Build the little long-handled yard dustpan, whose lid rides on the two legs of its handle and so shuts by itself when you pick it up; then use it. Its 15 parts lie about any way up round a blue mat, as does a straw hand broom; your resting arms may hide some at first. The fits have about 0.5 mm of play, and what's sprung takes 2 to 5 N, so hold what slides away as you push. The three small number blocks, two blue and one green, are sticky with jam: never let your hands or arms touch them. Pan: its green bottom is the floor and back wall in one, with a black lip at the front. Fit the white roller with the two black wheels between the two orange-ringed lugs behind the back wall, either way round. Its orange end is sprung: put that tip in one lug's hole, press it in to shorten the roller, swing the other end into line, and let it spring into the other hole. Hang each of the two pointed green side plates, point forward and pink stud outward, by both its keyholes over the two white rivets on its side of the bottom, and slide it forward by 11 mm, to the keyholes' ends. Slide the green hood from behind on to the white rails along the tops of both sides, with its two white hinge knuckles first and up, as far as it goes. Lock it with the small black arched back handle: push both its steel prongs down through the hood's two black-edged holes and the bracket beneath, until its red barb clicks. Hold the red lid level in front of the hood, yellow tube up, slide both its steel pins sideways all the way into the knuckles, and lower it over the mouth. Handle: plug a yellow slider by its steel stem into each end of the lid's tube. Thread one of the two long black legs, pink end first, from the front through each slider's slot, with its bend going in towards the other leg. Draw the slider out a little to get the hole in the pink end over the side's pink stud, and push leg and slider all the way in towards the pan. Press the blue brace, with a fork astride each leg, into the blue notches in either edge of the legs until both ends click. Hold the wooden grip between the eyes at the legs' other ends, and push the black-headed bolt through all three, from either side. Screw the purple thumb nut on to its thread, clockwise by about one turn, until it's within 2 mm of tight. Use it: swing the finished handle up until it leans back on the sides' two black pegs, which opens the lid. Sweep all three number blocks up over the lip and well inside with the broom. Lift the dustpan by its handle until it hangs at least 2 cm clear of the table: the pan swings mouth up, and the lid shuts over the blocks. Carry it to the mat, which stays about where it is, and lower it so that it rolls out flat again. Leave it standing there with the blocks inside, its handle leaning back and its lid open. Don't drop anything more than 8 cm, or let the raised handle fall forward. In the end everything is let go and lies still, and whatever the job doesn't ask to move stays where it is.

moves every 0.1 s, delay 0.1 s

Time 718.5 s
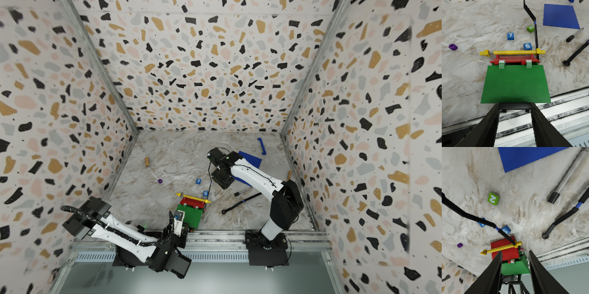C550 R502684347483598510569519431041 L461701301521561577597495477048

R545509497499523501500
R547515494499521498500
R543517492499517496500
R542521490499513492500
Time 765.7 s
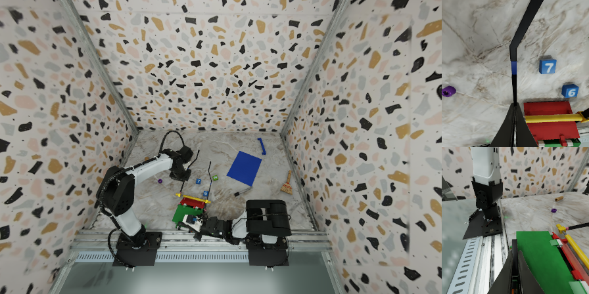C550 R460697291406527520522505597009 L452708355508599511598494479004

L500501496
L500501496
L500501497
L500501497
L499501498
L499501498
L499501498
L499501498
L499501498
L499500498
hold
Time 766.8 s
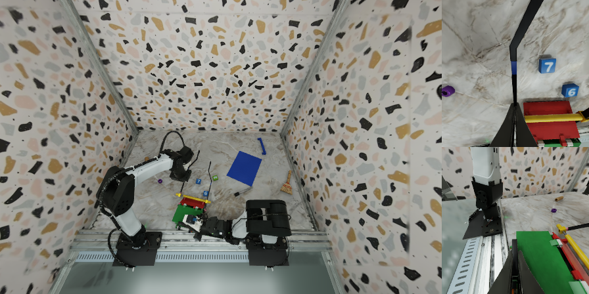C550 R460697291406527520522505597009 L452708354508599511598495479004

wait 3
L498501498
L498502496
L498502495
L498502495
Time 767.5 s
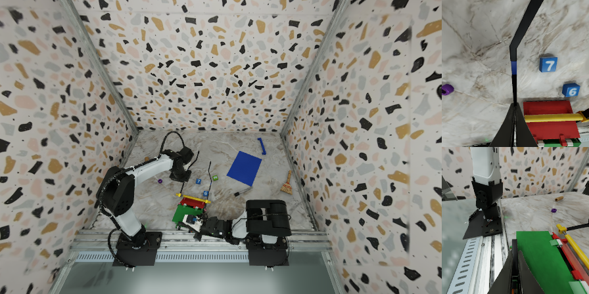C550 R460697291406527520522505597009 L452708353507599510598495480004

L499501496
L498502495
L498502495
L498503494
